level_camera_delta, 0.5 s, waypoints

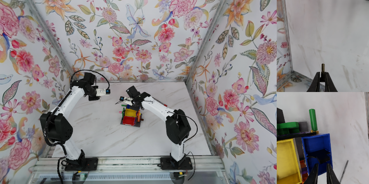R -32 749 493, -18 88 45, 27 -39 88, 16. L -303 701 536, 7 92 39, 11 39 -92, 11. Camera 901, 0 77 64, 100 0 0

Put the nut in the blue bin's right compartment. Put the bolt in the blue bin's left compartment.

R503491497499499499499 L500500500500500500489
